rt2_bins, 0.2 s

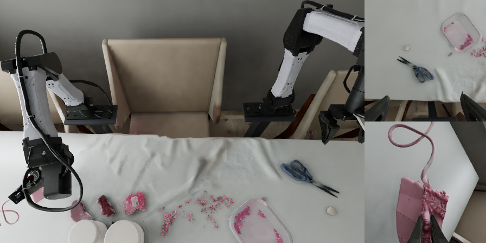R 325 -458 131, 12 -72 -69, -58 -61 54, 9. L 278 440 312, 50 0 -87, -2 -100 -1, 92. Camera 499 1 842, -47 1 -88, 2 100 0

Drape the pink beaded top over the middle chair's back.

0 127 151 149 115 131 158 255 128 128 128 128 128 128 0
